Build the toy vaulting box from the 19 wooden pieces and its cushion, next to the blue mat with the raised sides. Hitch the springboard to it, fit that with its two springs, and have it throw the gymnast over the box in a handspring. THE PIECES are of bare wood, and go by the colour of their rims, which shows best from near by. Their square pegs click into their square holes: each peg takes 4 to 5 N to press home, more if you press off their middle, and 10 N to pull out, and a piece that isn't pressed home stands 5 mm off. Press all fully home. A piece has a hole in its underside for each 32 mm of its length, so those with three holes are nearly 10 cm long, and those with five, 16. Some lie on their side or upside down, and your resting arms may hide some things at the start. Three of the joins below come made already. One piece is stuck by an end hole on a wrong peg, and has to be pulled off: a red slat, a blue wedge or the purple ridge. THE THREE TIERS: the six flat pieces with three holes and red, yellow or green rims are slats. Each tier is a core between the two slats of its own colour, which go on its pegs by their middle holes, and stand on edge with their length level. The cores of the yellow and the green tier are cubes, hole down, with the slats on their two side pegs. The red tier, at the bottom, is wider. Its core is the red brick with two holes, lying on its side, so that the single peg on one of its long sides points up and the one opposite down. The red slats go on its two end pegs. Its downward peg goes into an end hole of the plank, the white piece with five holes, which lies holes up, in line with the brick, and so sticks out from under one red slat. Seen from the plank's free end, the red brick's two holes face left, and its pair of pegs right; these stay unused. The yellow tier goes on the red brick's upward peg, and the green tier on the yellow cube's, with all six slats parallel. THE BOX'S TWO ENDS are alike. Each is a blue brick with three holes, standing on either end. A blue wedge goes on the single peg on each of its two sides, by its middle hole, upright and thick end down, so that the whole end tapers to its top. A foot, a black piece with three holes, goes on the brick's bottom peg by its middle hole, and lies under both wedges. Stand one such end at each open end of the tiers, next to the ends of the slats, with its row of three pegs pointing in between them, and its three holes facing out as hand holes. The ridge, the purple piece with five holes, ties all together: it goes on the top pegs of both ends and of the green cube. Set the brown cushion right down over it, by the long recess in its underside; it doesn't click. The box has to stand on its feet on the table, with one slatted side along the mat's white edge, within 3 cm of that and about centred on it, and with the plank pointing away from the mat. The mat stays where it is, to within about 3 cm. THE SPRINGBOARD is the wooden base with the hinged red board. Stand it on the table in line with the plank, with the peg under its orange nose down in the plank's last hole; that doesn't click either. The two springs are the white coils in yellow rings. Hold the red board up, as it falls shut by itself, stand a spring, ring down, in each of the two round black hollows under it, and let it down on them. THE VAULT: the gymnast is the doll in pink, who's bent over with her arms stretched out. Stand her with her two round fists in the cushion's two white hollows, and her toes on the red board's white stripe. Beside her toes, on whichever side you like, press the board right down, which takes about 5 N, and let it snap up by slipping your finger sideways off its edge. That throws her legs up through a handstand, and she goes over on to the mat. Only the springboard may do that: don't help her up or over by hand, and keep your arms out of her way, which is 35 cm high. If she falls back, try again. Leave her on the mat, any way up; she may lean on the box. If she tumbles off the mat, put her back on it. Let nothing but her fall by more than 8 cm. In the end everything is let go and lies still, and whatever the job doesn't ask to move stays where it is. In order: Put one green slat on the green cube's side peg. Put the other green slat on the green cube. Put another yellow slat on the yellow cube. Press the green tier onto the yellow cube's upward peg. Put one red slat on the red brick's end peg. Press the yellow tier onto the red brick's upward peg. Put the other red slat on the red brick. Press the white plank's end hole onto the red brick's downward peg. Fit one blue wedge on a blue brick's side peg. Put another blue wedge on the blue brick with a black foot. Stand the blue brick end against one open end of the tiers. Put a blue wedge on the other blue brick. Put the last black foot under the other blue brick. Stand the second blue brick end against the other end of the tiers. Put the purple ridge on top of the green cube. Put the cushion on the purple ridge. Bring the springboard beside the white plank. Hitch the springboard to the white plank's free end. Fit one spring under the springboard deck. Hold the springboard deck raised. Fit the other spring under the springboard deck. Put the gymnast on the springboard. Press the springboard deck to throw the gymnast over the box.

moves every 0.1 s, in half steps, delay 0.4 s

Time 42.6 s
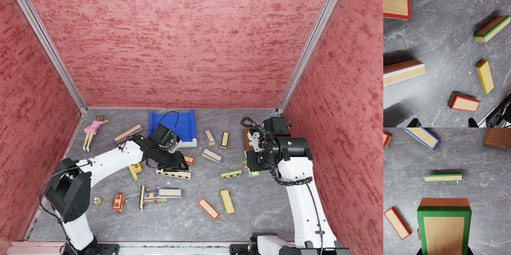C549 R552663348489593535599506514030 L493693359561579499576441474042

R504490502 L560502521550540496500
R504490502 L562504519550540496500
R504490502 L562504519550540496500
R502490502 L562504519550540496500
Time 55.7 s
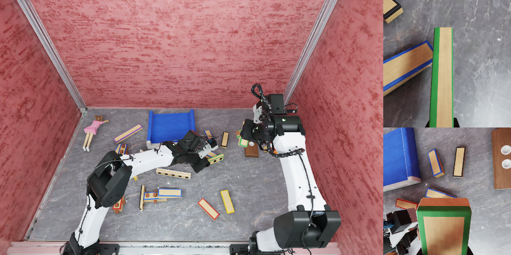C549 R547654376479582553592535483030 L515706375560578519550482415015

R430528532516522543490 L426432522495464486490
R440520525515518537490 L441436515499470486490
R435514518516518541490 L453432508501472486490
R431506516518518545490 L466432501501476488490
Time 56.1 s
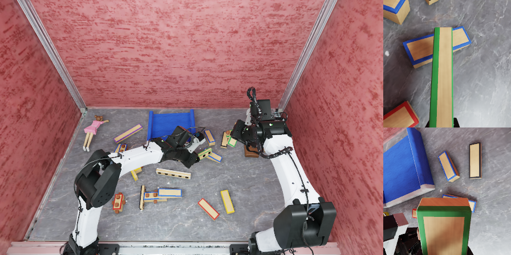C549 R539662381473579556584548473030 L504703379557579523562476426015

R441502511517514539490 L478438498503482488490
R436508501514514541490 L488438495505486490490
R436508499514516545490 L493442493507490491490
R446504499513512539490 L495448492507494491490
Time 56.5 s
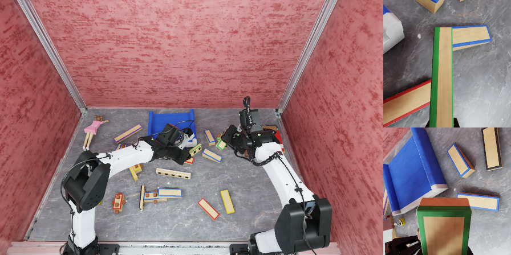C549 R531670381466573559571561465030 L496700379555579527572471437015

R449502494511512539490 L496452496509496493490
R456492498511510539490 L498454496509498493490
R457494492511510537490 L500456498509500493490
R461492493511506531490 L500454498509500491490
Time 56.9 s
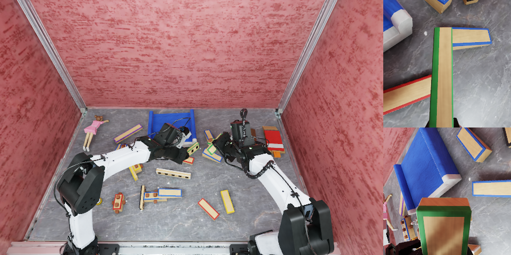C549 R522677378458568560558571460030 L494697379554579529576469442015

R465488495510504527490 L500454500511500491490
R472486498512504525490 L500454500511500491490
R476486496512502521490 L500454500511500491490
R478488496512500519490 L500452502511500491490
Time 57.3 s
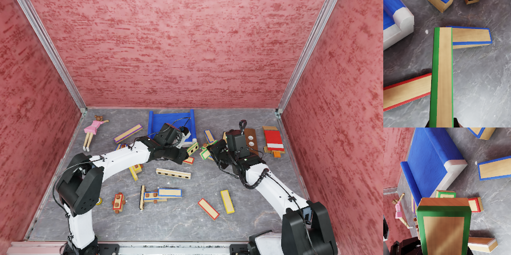C549 R517680375453562563544578456030 L494697378554579529576469443015

R480486496510500517490 L502450502511500491490
R479488494510500517490 L502450502511500491490
R479488492510500517490 L502450502511500491490
R484488495511498513490 L502450502511502491490
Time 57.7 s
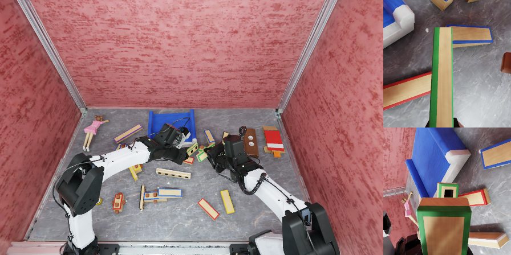C549 R514682374450558564536581454030 L494698378553580529576469443015

R488484499511498511490 L502450502513502491490
R490482503511498507490 L502456502511502493490
R490482503511498507490 L500464502509500493490
R492484503510496505490 L500472502508500495490
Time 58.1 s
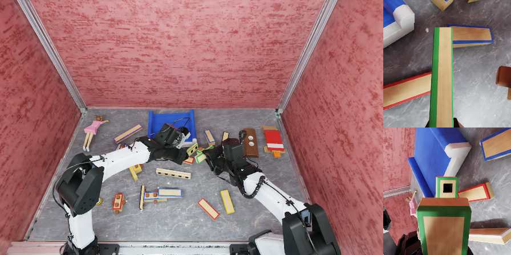C549 R513683372448556564531583453030 L494697378554579529576469443015

R492484503510496505490 L502472502508502495490
R492484503512496505490 L502472502508502495490
R492484503512496505490 L502472502507502493490
R492486503512496505490 L502472502507502493490
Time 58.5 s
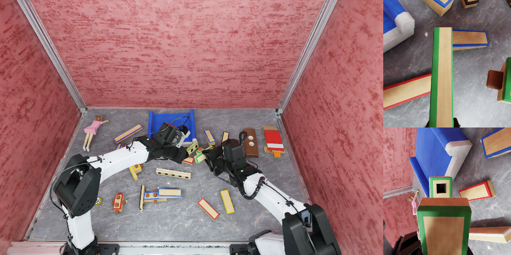C549 R513682372447555564530583453030 L494695378554578530576469443015

R492488501510496503490 L502470502507502493490
R494488501510496503490 L502472502508502495490
R494488501510496503490 L502472502508502495490
R494488501510496503490 L502472502507502493490
R492488501510496503490 L502472502507502493490
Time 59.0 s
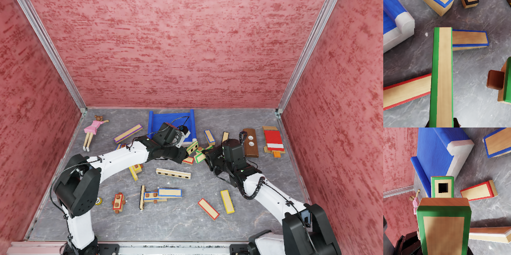C549 R513682372447555565529584454030 L494695378554578530576469443015

R494488501510496503490 L502472502507502493490
R494488501510496503490 L502472502508502495490
R494488501510496503490 L502472502508502495490
R494488501510496503490 L502472502508502495490
R494488501510496503490 L502474502508502495490
R494488501508498503490 L500474502508500495490
R494490503508498501490 L502474502508502495490
R496492502 L502476502508502495490
R496496500 L502478502508502495490
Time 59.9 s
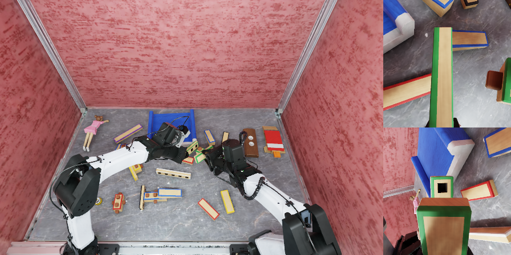C549 R512682372446554565529584455030 L494695378554578530576469443015

L502478502508502495490
L502478502508502495490
L502476502508502495490
L502476502508502495490
